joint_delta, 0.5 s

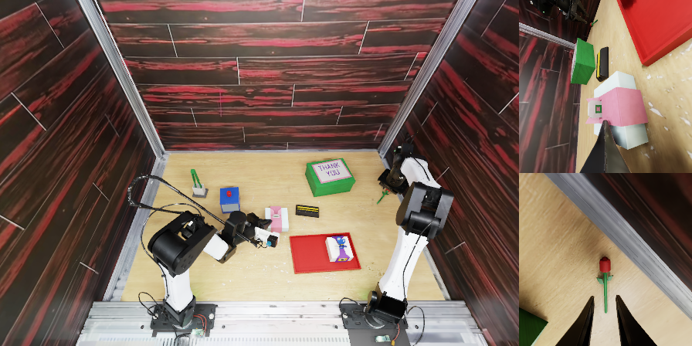R joints -21 130 110 -56 6 25, 463 -495 53, 19 -18 -96, -72 -69 -1, 31. L joints -36 106 28 56 17 76, 315 22 52, 55 -75 -36, -48 6 -87, 0. Camera -123 50 883, 64 1 -77, 0 -100 -1

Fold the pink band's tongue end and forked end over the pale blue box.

R501503481519500499499 L502488505482501501500
